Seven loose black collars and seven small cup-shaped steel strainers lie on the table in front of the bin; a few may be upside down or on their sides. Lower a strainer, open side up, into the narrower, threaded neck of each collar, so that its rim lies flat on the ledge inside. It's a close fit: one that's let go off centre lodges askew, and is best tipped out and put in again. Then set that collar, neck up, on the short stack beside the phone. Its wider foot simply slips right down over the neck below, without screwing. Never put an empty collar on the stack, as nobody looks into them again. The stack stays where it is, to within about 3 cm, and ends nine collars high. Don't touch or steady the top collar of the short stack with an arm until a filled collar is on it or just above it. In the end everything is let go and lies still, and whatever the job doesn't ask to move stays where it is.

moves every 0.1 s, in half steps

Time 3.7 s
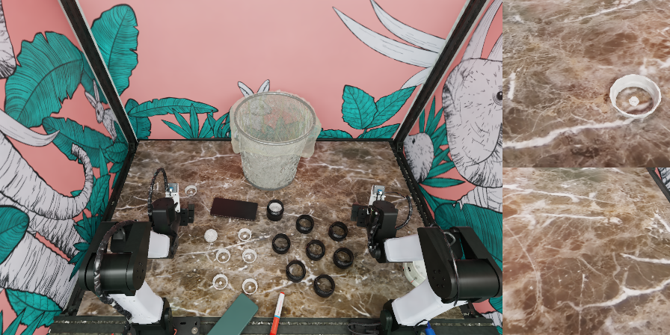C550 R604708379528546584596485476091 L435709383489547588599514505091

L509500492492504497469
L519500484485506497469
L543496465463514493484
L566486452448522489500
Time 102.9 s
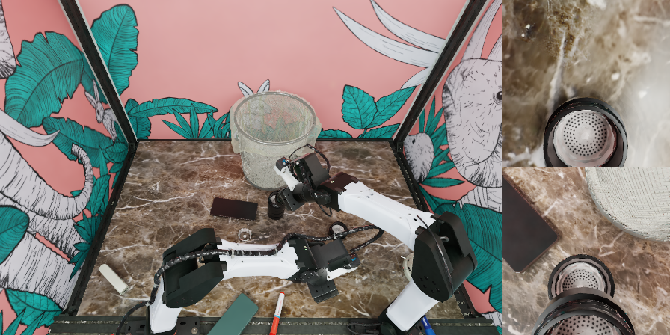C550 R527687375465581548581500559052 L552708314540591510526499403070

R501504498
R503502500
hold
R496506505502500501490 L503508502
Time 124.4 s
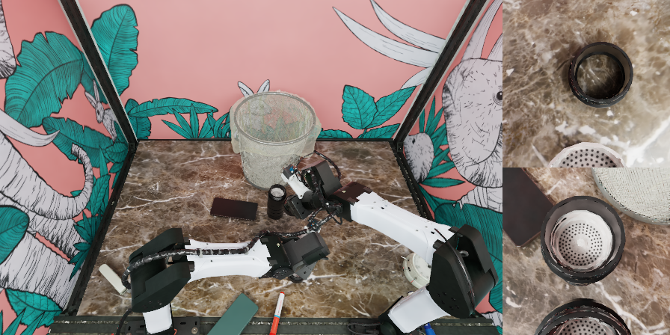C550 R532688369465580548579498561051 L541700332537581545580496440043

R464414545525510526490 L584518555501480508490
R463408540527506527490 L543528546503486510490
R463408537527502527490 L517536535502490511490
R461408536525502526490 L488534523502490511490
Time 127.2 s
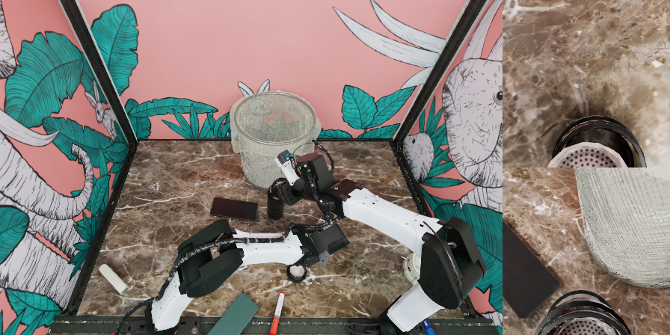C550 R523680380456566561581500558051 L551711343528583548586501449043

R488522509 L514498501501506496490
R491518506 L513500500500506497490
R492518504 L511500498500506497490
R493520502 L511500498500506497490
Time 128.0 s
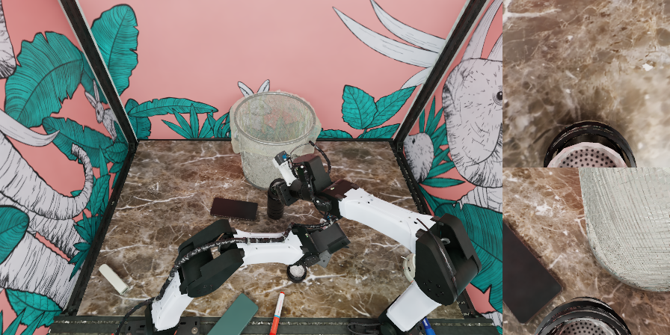C550 R522682381456566561581501559051 L552711343530583548584500446043

R502506501
R503504500
R501504498
R501504498
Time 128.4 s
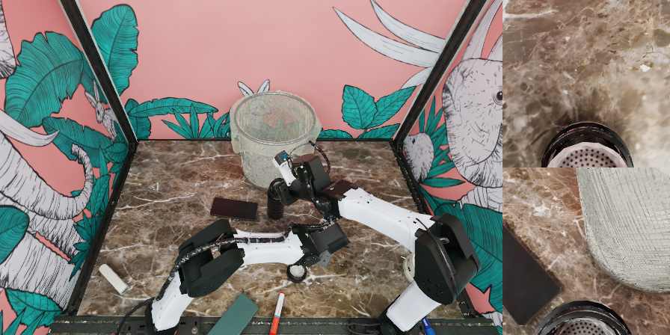C550 R522682381456566561581500558051 L553711343531583547584500446043

R501504498
R501506498
R501506498
R501504498
R501504498
R501504498
R499506502 L498504499
R498506506 L497506500
R497508508 L497506500
R496504509 L497508500
R496502509 L496508499500500503514
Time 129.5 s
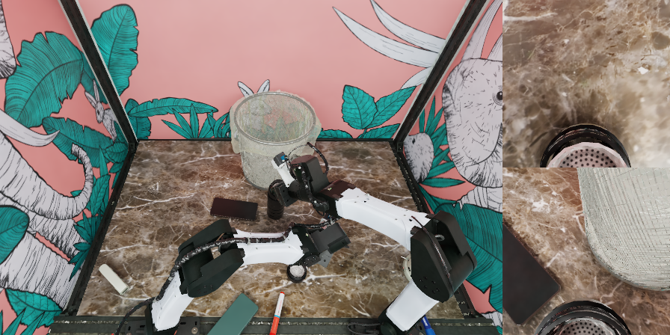C550 R521684381457567560581500558051 L553711343531582548584499446043

R497504508 L496508499500500503514
R498508506 L496508499500500503514
R499510504498500499490 L496506499
R503508500 L494490495
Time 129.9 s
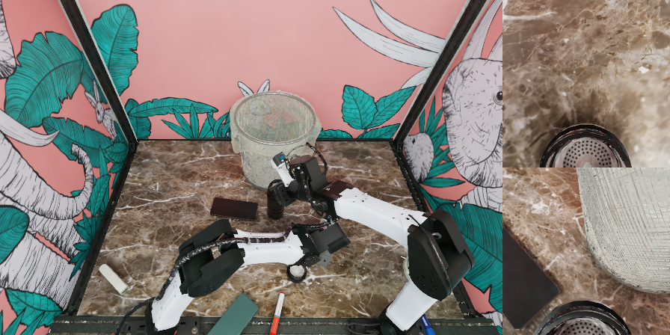C550 R521685382456566561581500558051 L553711343531582548584499446056

R504510495 L492472491
R504508495 L492472491500500500515
R504510495 L492472494500498500515
R504510495 L494472498501498498508
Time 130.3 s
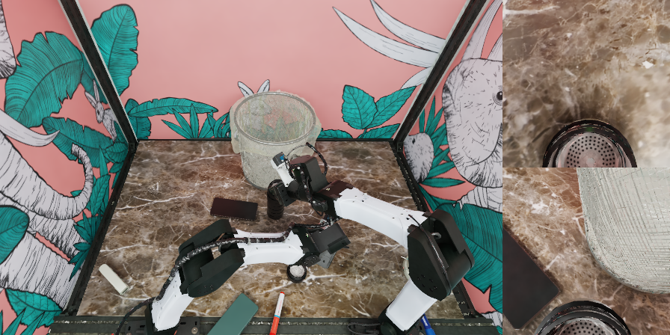C550 R521685382456566561581500558051 L552712343530583547584501446070

R504510495 L496470499
R504508495 L497470498
R504510495 L498468499
R504510495 L498470499
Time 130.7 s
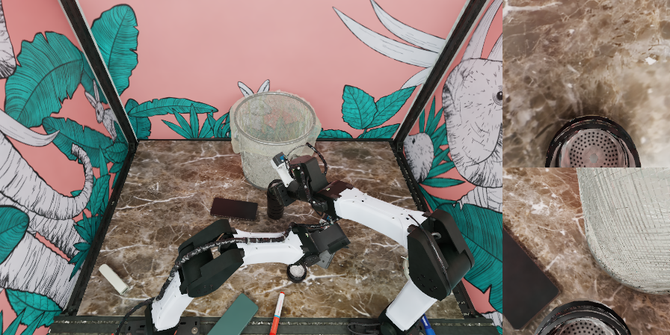C550 R521685382456566561581500558051 L552711342529584547584501446070

R504510495 L502472501
R504508495 L502480501
R504508495 L500492500
R505508494
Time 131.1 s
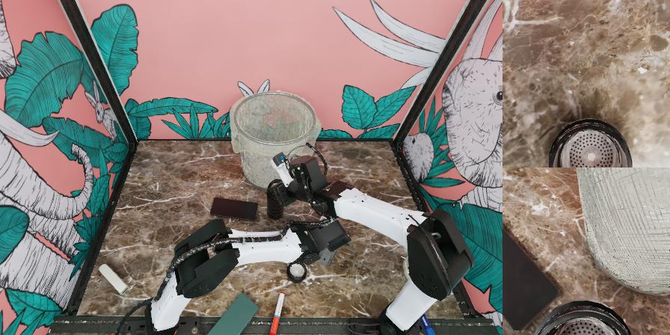C550 R521685382456566561581500558051 L552708343531582548584500446070

R504508495 L498504499
R504508495 L498504499
R504508495 L500504497
R504508495 L500504497
R504508495 L500504497
R504506495 L498504499
R504506495 L500504500
R504506495 L500504500
R504506495
R504506495 L500504500
R502506497 L498504499
R502506497
R502506497
R502506497
R502506497
R501506498
R501504498
R501504498
R501504498
R501504498
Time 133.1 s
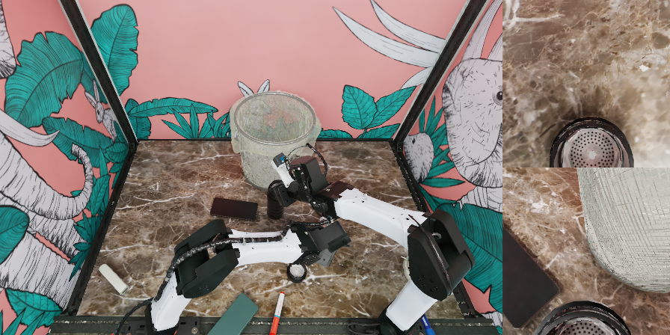C550 R521685382456566561581500558051 L552708342530582548585500447070

R501504498
R501504498
R501504498
R501504498
R501504498
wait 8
R501502498498500499519 L500512497
R501502498500500500519 L500524493
R500500500500500500516 L503532500
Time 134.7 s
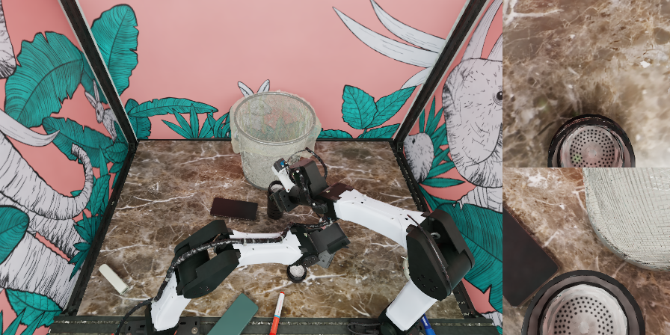C550 R524691378460573555581500558068 L551709342530583548584500446070

R486466519511500508500 L510534507
R481428529519500514500 L514536518
R483412523521500515500 L513546520
R501376508519502514500 L507542518
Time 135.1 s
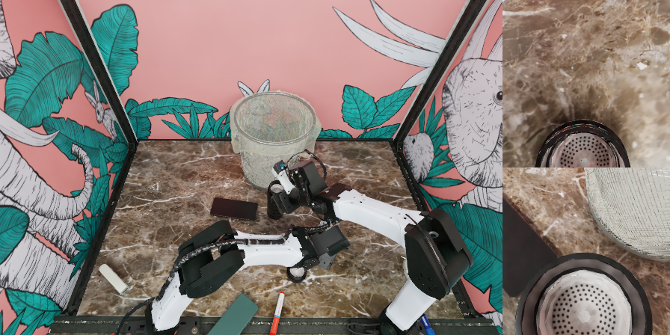C550 R524692378461574554581500558068 L553713342531582548584499446070

R520346493518504513500 L506528512
R568340498519516511500 L505514514
R610358506517526510500 L503512512
R647406514511538506500 L502514511
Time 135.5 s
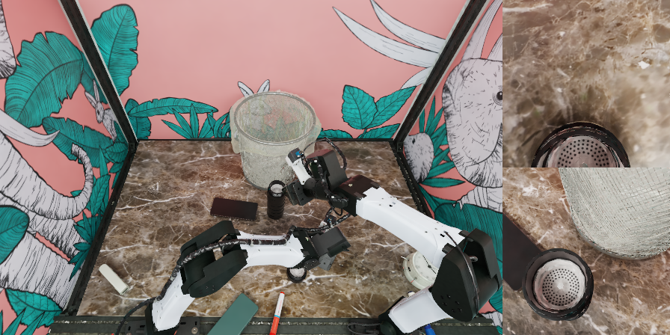C550 R535674376463571560585500552068 L553714342531582548584499446070

R659440513503542502500 L502514511
R654478500497540500500 L503512510499500502460
R653506488492540497500 L502508507499500502460
R643534479488540496500 L505500504500500500460
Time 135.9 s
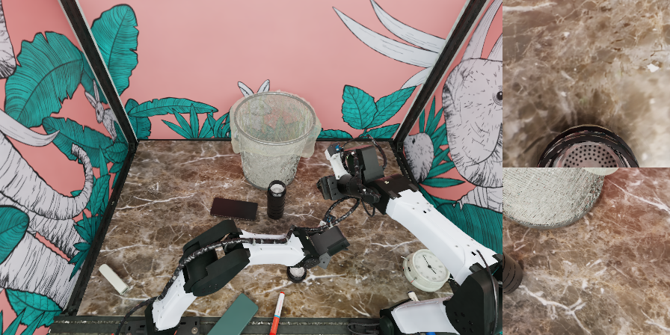C550 R561673376480575563595500531068 L553715343530582548585500447051

R635546478487538498500 L503500500500500500460
R619546481488534499500 L501500498500500500460
R606538484493532500500
R570518492499522502500 L501482498
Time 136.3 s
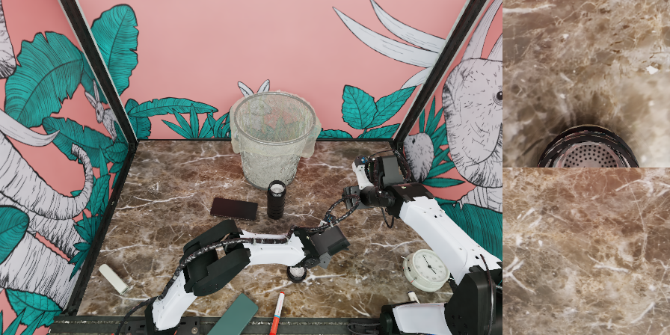C550 R582685371495583555599499511068 L554715344530582548585500447051

R547502500506514502500 L500464500
R522486507510506503500 L484422508501502498490
R510478510513502502500 L465386517503504500490
R502474514513500502500 L428360537508506496490
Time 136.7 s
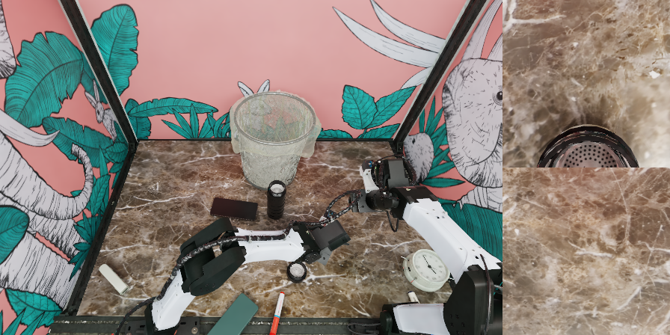C550 R586687369497585553600499506068 L551709346529583548584501446051

R501474516513500502500 L407340555513510490490
R501474516513500502500 L388344564515514486490
R501474516513500502500 L379368560513516492490
R501476516513500502500 L382390552512520497490
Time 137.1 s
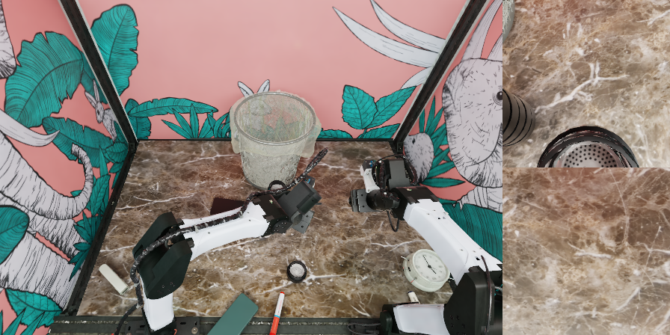C550 R586686370498584554600499506068 L535684360536575555584499446051

R499478514513500502500 L390398545512524497490
R499486512509498502500 L401414544511524496490
R500494507 L414426546509524494490
L451464533505520496490
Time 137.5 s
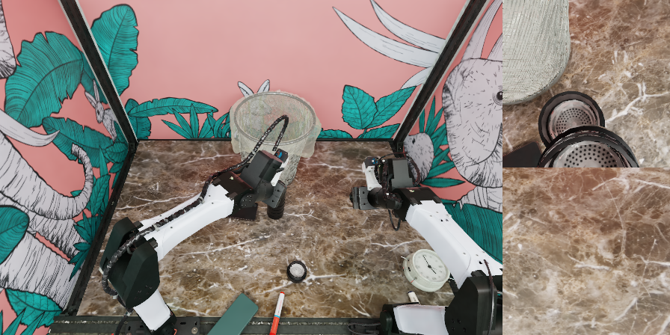C550 R586684371497581558600500506068 L517671372540572557582500442051

L483490523502518497490
L508492503502516497490
L516490495504514495490
L516488495504510495490
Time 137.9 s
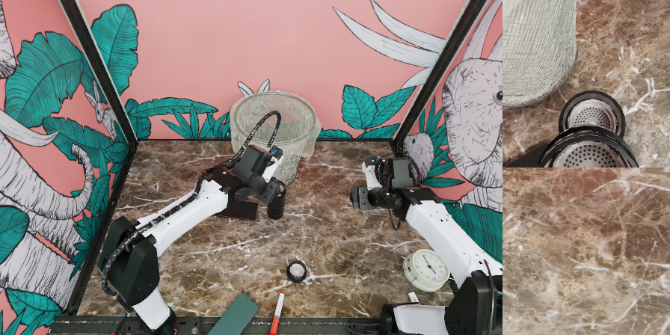C550 R586683371496581558600500507068 L515672374542572554578501438051

L514486498504506495490
L512486497502506494490
L511486498502504494490
L511484498502504494490
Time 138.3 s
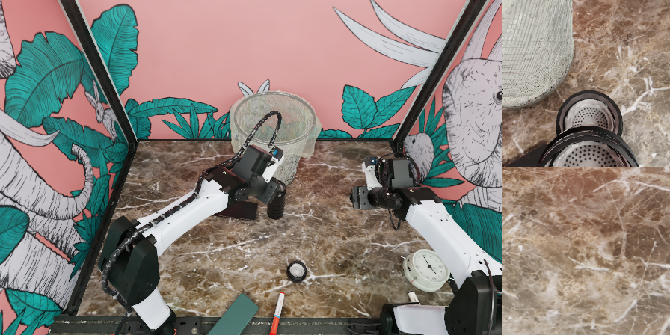C550 R586683371496581558600500507068 L516672374543572554578501437051

L510486500504502495490
L506486502504500495490
L503490502
L500492503
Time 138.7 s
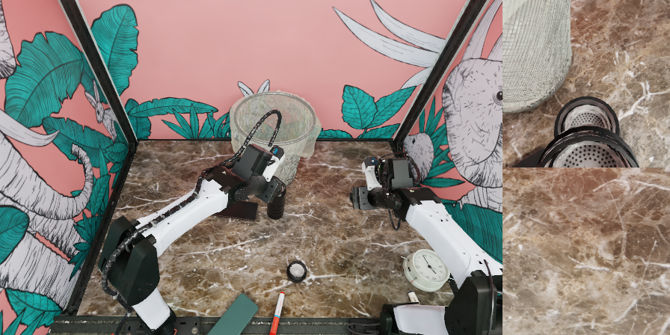C550 R586684371496581558600500507068 L516671374545571554577500437051

L500494500
L500496500
L498496499
L498496499
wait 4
R487508488500494500500 L504502505
R475512477500488500500 L507504510502500497490
